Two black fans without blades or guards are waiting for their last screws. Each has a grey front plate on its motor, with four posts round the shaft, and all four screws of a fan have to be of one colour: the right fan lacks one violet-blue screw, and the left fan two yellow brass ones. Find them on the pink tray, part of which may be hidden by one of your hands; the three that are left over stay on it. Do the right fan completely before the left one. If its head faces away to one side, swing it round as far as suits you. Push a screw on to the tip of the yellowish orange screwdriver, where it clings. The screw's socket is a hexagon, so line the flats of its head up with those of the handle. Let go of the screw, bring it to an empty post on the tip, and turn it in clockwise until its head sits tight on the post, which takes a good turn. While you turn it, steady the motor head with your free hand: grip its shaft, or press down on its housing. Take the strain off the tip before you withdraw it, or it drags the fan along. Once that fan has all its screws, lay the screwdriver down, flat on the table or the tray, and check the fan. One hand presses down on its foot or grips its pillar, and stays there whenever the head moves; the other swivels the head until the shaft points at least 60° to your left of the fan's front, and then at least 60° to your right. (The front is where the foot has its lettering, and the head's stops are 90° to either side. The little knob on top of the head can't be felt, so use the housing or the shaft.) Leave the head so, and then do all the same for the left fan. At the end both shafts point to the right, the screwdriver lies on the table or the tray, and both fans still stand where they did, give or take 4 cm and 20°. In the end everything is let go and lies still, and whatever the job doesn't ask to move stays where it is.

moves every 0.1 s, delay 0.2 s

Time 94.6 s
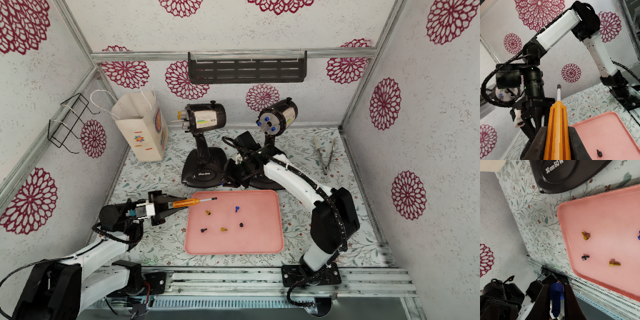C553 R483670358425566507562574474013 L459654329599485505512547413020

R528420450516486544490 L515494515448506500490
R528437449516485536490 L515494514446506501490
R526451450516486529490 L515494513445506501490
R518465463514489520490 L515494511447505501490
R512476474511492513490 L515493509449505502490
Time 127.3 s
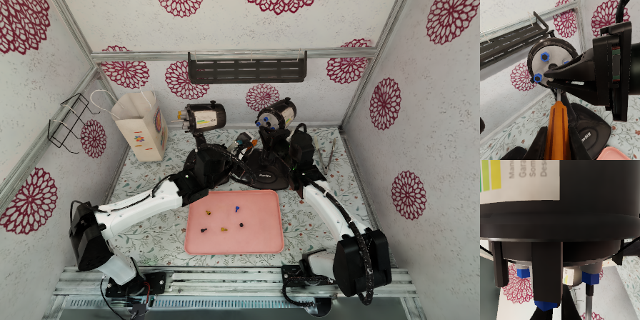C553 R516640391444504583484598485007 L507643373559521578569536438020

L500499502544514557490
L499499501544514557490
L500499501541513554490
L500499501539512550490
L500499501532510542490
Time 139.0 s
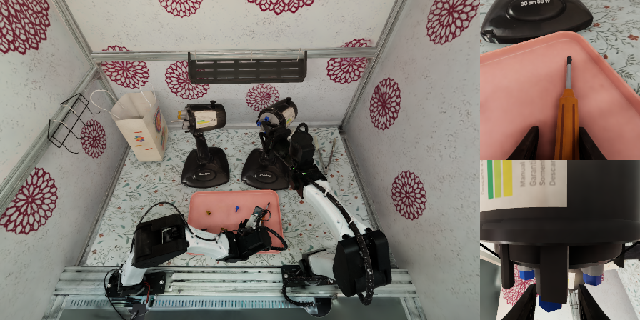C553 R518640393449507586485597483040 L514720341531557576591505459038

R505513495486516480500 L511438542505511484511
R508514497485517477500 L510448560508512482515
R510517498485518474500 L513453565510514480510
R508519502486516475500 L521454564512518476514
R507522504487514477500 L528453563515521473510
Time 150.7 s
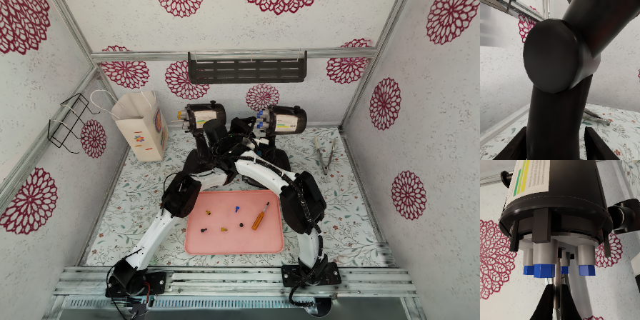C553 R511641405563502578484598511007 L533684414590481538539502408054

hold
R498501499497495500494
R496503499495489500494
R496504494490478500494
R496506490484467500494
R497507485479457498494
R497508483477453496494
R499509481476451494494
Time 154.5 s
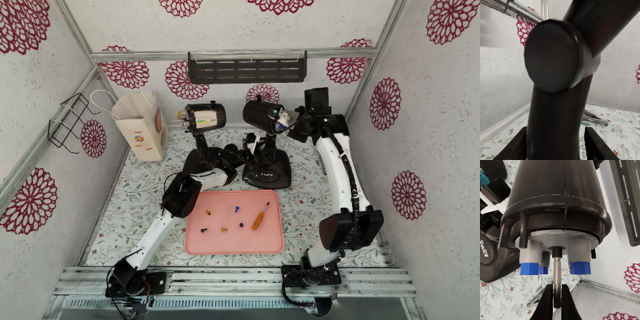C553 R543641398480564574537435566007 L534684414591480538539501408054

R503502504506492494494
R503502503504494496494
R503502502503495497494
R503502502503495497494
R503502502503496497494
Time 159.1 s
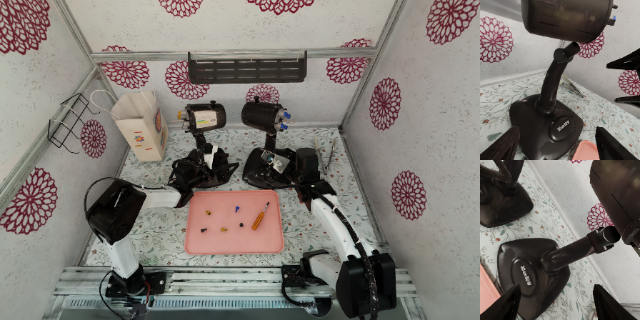C553 R528670381458542580556442560073 L489674385583503556554469422074

R447483517513497537509 L428466483494479476487
R446478516512497538507 L427467489493478473490
R442473524511496539507 L428464504494477469492
R439471531511495539500 L431462514494476467500
R438473541511496537500 L437462526494478466500
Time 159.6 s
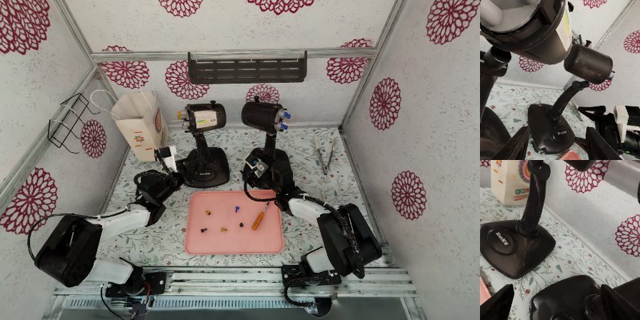C553 R504681386439523576568467565086 L460659378563492577560442445056

R438469549513496536500 L441460532496480465500
R443476546512497533500 L450455532500483468500
R449489540510497530500 L457454529504486471500
R462493530507499523500 L478470526504491480500
R472492524506500518500 L494483525503494487500
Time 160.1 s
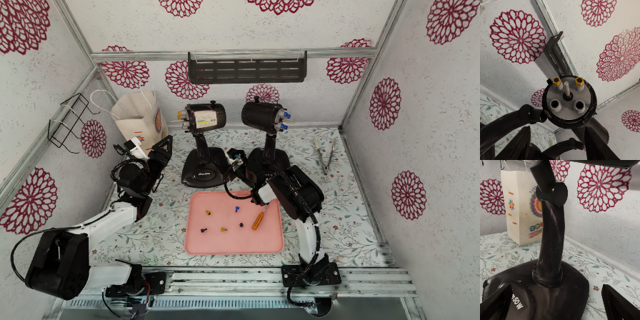C553 R474689402427497568568493573088 L434642390530479593537413468054

R481484521506502513500 L509491524503497495500
R485481522506503509500 L516493522505498499500
R486485522505504506500 L522492519506499502500
R486490523504504504500 L524492518507499503500
R484496525502504502500 L519491512507499504500
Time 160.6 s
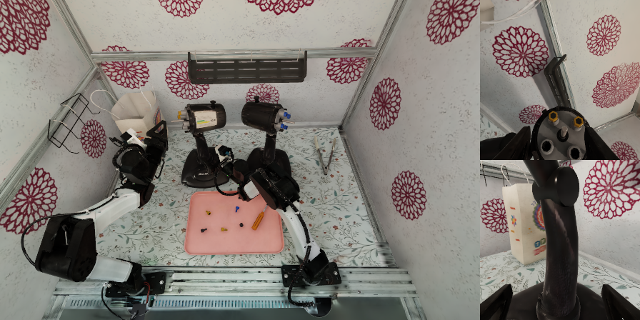C553 R463690409426487566566500575088 L433640400522478595526407473054

R482500527501504500500 L515491508508499504500
R484500525501504500500 L511492503508499504500
R486498522501504501500 L511493502508499505500
R493500516501504501500 L509493500508500505500
R498500512501504500500 L508491499508500505500
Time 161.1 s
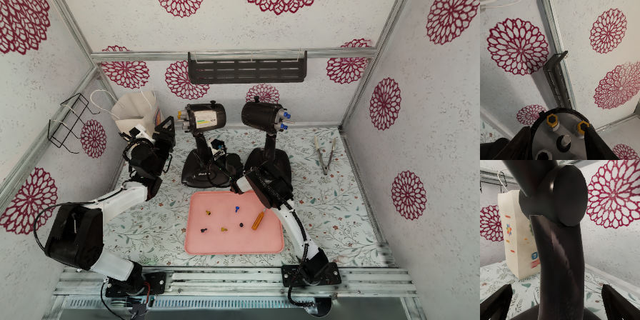C553 R455687416426483565566500575088 L438640404521479595525407474054

R502500508501504500500 L507491499508500505500
R503499508501504501500 L507491499508500505500
R503497507502504501500 L507491499508500505500
R503497507502504501500 L506490498508500504500
R503497506502504501500 L503488498508500503500
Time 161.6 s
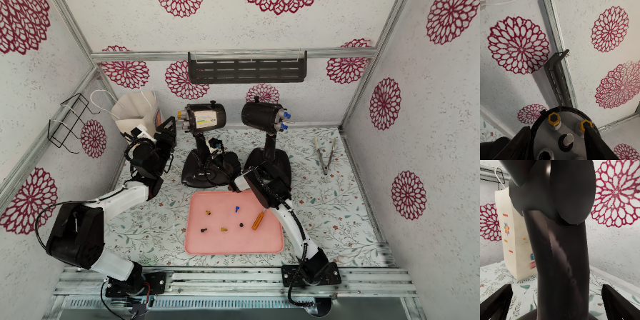C553 R453688418426484565566500575088 L439641405522479595527407474054

R502497504502503501500 L501487497507499501500
R502498503 L500489497506500500500
R501497501 L500493498504500499500
R501497500 L500497499
R500496499
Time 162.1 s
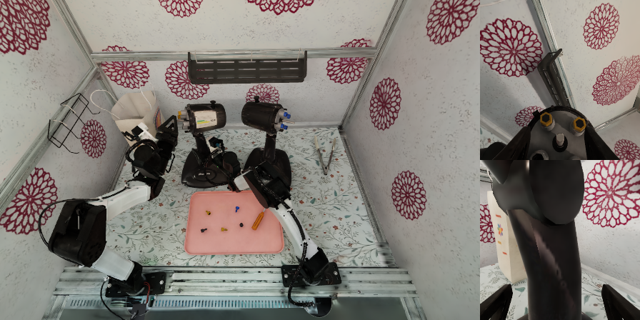C553 R454688420428483568569501573088 L440638404522474594530410468054

R500497499 L500503501
R500497499 L500503501
L500503501
L500502500
hold
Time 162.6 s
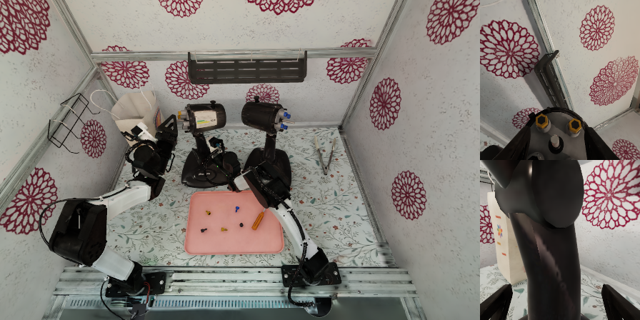C553 R454688420429482568569500573088 L440637404522472593529410466054

hold
L500502500
hold
R498499500500500500478 L499502501499500500469
R497499500500500500478 L498502501499500500469
R497499500500500500460 L498502501499500500462
R497500500499500500460 L498502501499500500477
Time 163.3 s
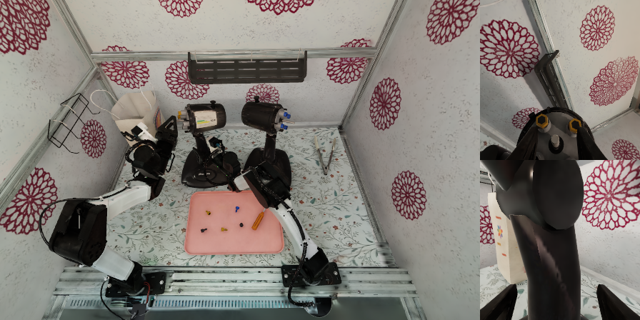C553 R454687420429482568569500573073 L440637404522472593529410467031

R500502502499501499460 L498500500500500500493
R501501502499500499460 L498500500500501500494
R500502502499500499460 L498500500500501500494
R500501501499500499460
L498499498500496500494
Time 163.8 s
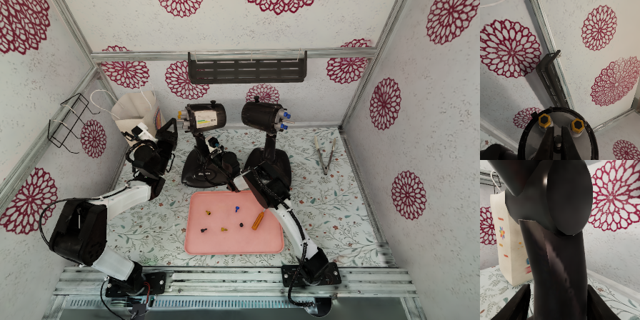C553 R453687419428481567568500573052 L440638405522473594529410467007

L496499497500490500494
L496498492500480500494
L494498487500470501494
L496497483499464501494
L497497481499462501494
L501497483498463501494
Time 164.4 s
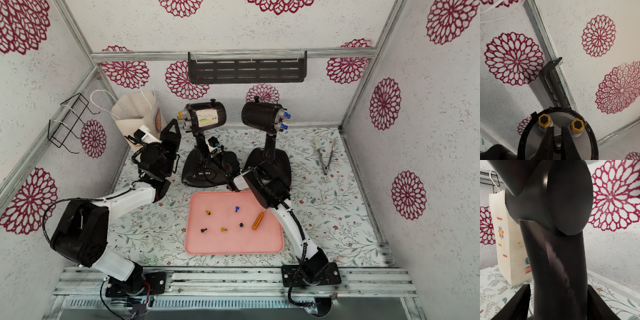C553 R453687420428482567568499573052 L442638402504473596537411474007

L504497484498465501494
L506498488498474501494
L507499492498483502494
L504499495499490502494
L502500496499494501494
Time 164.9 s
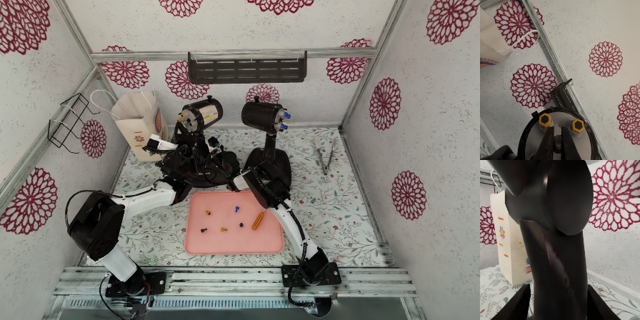C553 R453687419428482567568499573052 L445637398473475593547412490007

L501500497500497501494
L501500497
L501500497
L501500497
L501500497
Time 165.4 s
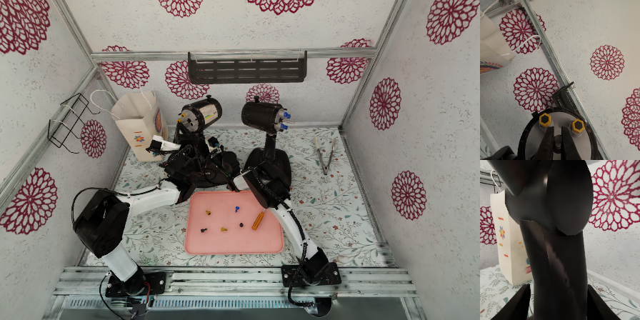C553 R453687419428482567568499573052 L446637397468475591548412492007

L501500498
hold
hold
hold
hold
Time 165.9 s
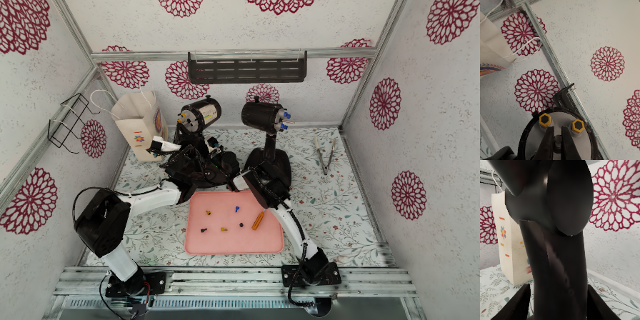C553 R452687419428482566568499574052 L446637397467475591548413493007

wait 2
L501500500500500500540
L502500500499500500540
L501500501499500501526
L497501503
L496503503
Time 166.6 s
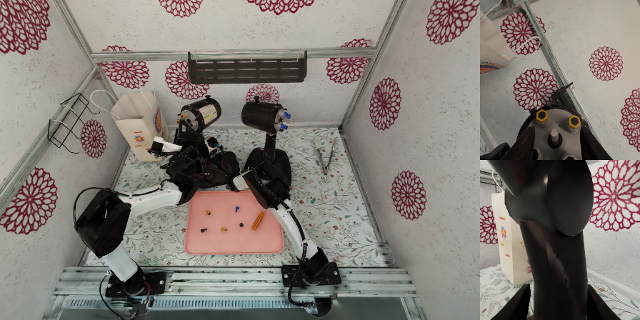C553 R452687419428482566568499574052 L447636396467474591547412492045

L497503503
R500501500500500500539 L498503503
R500501500500500500539 L498502502
R500500500500500501532 L498502502
R499490498504499503500
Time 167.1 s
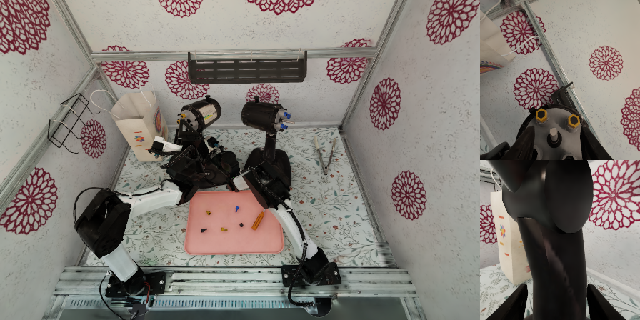C553 R453690420428486568569500573089 L447637396467475591548412493045

R498486498505498504500
R498486498505498504500
R498487498504498504500
R504488494504499504500 L501500497501501499500
R511490492504499503500 L501500494
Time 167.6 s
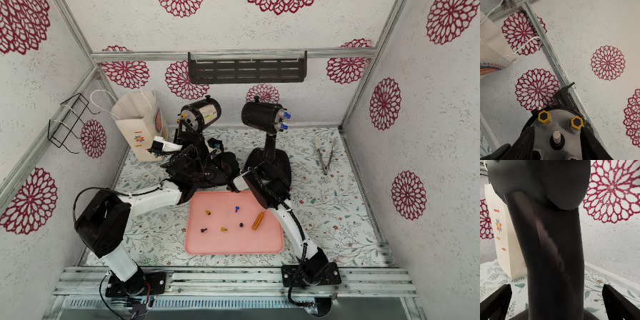C553 R453690420429486569569500572090 L447637396467475591548413494045

R523496482499501502500 L504502486
R533499474494502501500 L507503479502501498500
R536498474481509501496 L511508472501502499500
R534496479471515502500 L515509467501504499500
R534500477463520502491 L521512470502513501500
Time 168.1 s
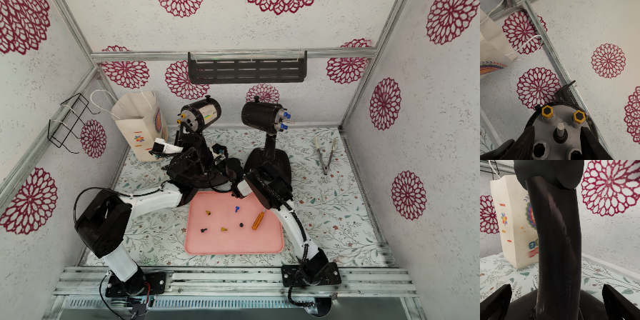C553 R459693413429490569570503572089 L448639395468476592549413494045

R535514471457522500493 L526514476503522502500
R538530459454522498491 L529519480502528502500
R544540453452522496494 L534523480500532500500
R548544450454522494491 L537528477497534498500
R549543449456521493494 L538532474494535498500
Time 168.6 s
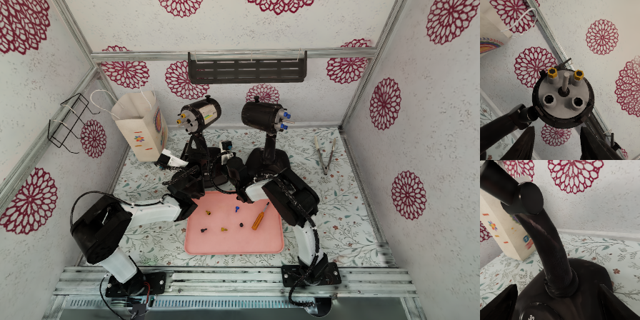C553 R471687401444517581581530549077 L456648387488476596553416486045

R549541447459522491491 L536535471492535497500
R550541446460522489494 L534538468490534496500
R554541443462523486492 L530539465488532495500
R557537443464524483494 L528539462486531494500
R560532440467526481491 L523537460485528493500
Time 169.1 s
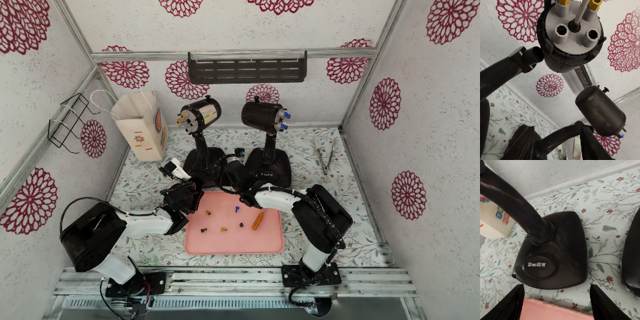C553 R485692383463554576589543513063 L467663378526487596547415476045

R561526438469527480493 L520535460485526493500
R564529435470527479492 L516530462486522493500
R566532433471528478495 L512525466487519493500
R561532439475525479500 L509517471489514493500
R555528445478523481500 L506511476491511493500
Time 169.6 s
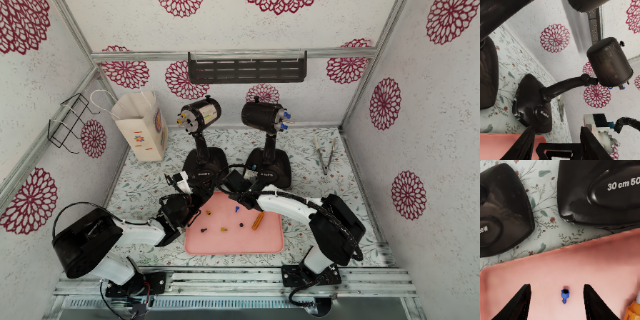C553 R500701363492582556593527475050 L473680366554505584539410481045

R545521459484518485500 L504504482494507494500
R538517468488514486500 L502501486496504495500
R530514475491509488500 L501498491499502496500
R525512480492506489500 L500496493500501496500
R523511483493503489500 L500496494500501496500
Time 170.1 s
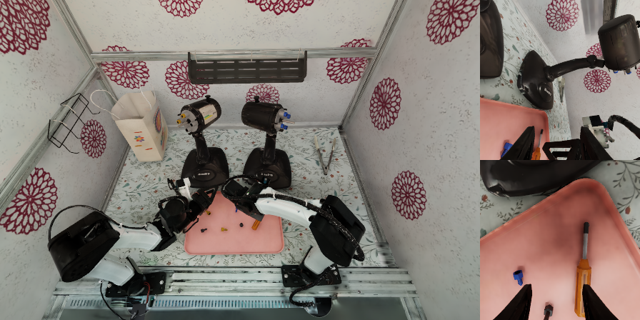C553 R511707350510591540587512452049 L475686360563512577534407487045

R522511485493502489500 L500496494500500496500
R521510486494501490500 L499495495501500496500
R521510486494501490500 L499494496501500497500
R519509487494501490500 L499491499502499497500
R514506491496501492500 L500491500502499497500
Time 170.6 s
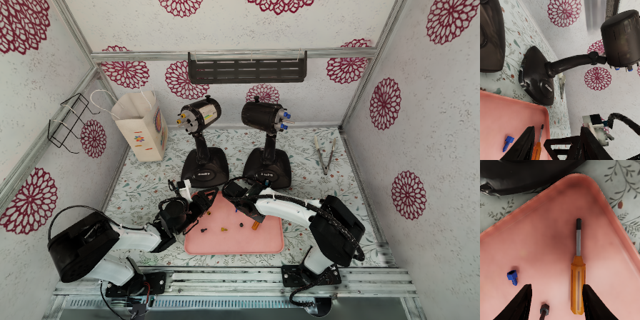C553 R513708348513592537585509448049 L475687358564513576533406488045

R510503494497500494500 L500495501
R506501497499500497500
R504500499
hold
L500502501
